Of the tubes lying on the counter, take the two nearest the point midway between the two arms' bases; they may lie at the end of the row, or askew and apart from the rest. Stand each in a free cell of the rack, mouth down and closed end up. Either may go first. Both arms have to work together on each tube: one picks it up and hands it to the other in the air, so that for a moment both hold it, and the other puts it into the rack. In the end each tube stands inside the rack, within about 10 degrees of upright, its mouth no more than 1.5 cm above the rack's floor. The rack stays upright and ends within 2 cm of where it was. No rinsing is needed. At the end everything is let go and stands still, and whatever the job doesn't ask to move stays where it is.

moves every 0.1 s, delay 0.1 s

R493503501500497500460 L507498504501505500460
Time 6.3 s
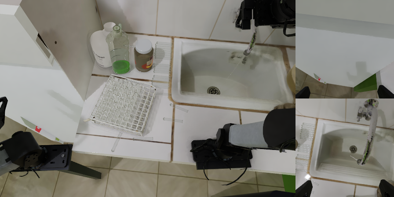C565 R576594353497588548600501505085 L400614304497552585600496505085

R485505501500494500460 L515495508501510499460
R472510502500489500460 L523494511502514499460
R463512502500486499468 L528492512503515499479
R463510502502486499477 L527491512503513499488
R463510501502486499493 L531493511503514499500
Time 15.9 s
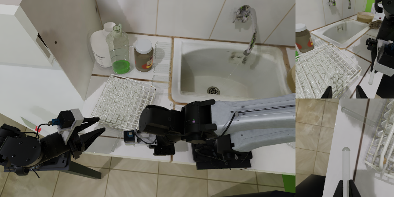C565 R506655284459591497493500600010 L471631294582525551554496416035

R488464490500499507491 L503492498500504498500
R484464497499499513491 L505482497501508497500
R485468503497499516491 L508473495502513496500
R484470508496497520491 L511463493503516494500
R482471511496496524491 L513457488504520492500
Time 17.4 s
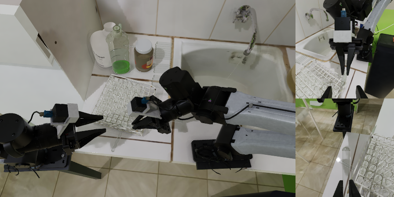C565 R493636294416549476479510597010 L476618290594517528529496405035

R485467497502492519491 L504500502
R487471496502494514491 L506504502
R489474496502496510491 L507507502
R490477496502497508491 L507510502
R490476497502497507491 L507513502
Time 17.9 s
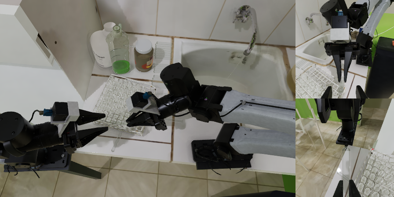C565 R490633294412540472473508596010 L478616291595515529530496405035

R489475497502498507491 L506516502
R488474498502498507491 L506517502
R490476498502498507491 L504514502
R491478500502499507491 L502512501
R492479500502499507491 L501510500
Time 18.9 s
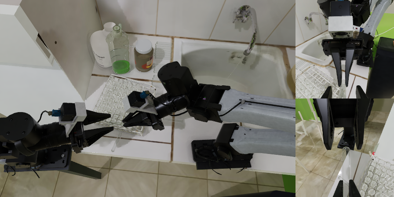C565 R487628293411536471471506596010 L480620291595515529530496405035

R498491499 L499504500
R500496498
hold
hold
hold
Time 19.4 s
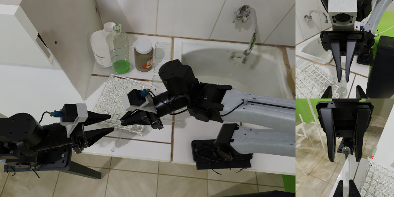C565 R487626293411534471471504595010 L480621291595516529530496405035

hold
hold
hold
hold
hold
hold
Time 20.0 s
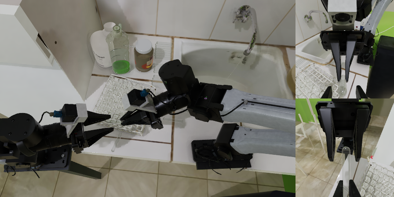C565 R486626293411534471471504596010 L480621291594516529530496405035

hold
hold
L501499500499500500466
L500499500499500500466
L501499500500500500487
L501499499500501500491
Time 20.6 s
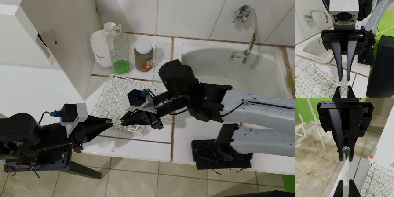C565 R487626293411534471471505595010 L480621291594516529530496405010

L501499499500501500491
L501499499500501500491
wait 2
R500501501500500500514
R500501501500500500514
R500501501500500500512
L500498501
L499497502
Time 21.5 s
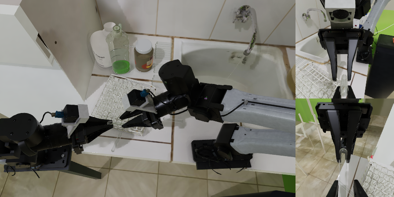C565 R487626293411535471471504596023 L480622291595517527528496404010

L499497502
R507497502 L498496502
R515495504 L497495502
R520492504 L496494501
R522489503 L495493500
R519493494501495499500 L496493501499499502491
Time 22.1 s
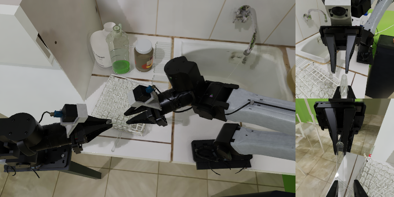C565 R492623297410535474474503596023 L480621291595517528529496404010

R517498487501493497500 L498494501498499504491
R517504474504490493500 L502496504496498511491
R518507466507488489500 L504500506494497517491
R519510459510487487500 L506503508492497522491
R520514458512487484500 L506507507491497524491
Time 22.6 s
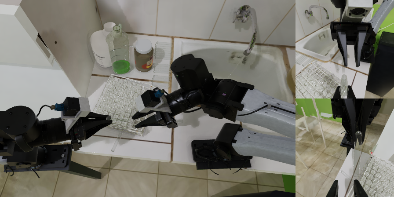C565 R496622288415542467463498593023 L481617293591529530532496405010

R519520460513489483500 L506510507491497525491
R517522462514490481500 L506513506490498526491
R513523464514491482500 L506515506490497526491
R509522466515492482500 L507515506490497526491
R503522468515494484500 L508516506490498525491
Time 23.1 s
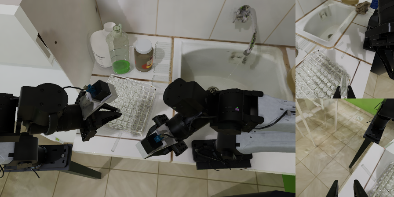C565 R502627269432562460443490582023 L487618297576558528537496407010

R498524469515495483500 L508517507490497525491
R497519483511499488500 L502515504493498519491
R494516484511500490500 L503514503493498518491
R492515480511499491500 L505515504493498519491
R492510477509497492500 L507513505494497517491
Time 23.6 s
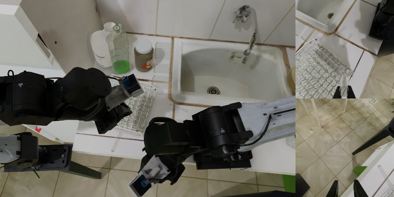C565 R501635256449578465432488573023 L493622301558578523541497409010

R490513476510497491500 L509516506493497518491
R490513477510497491500 L507517505493497519491
R491512478509497492500 L507514506494497517491
R494511484507498494500 L506517505494497518491
R498508492505500495500 L503518504494497518491
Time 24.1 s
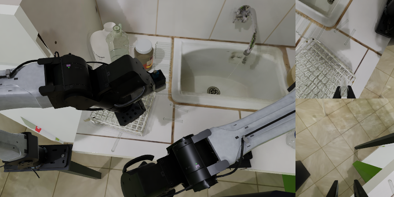C565 R496639245460587470425488565023 L500627304541589518543499410010

R499506493504500496500 L504516504494497517491
R500505495503500497500 L498514501495498513491
R502504498502500497500 L493514499496498511491
R503503501 L492513499497499509491
R503502501 L495513500497499508491
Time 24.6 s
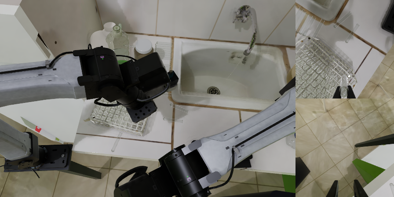C565 R495640243462588472424488564023 L503631306530594515545500411010

R503502501 L496514500497499507491
R503502501 L495513500498499507491
R502502500 L495512499498499506491
R502502500 L495512499499499505491
L494510499499499504491
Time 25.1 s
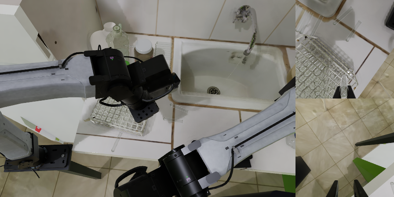C565 R496641243463589473424488564023 L504634306526596513545500411010

L494509499499499504491
L494509499499499504491
L494508499499499504491
L494508499499499504491
L494509499499499504491
L494508499499499503491
L494507499499499503491
L496505499
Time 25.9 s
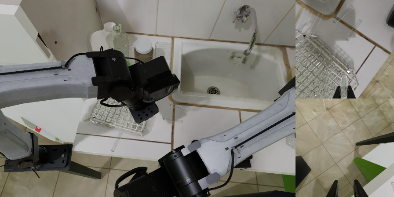C565 R496641243464589473424489564023 L503636306524596513546500411010

L498502500
L498501500
hold
hold
hold
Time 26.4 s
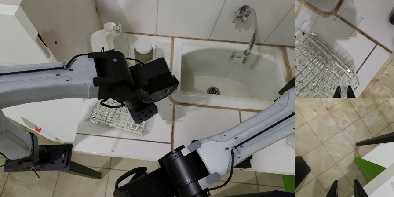C565 R496641243464589473424489564023 L503636306523596512546500411010

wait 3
L499500500
L498501501
L497501501
L498500501500499499491
L499498501
L501498501
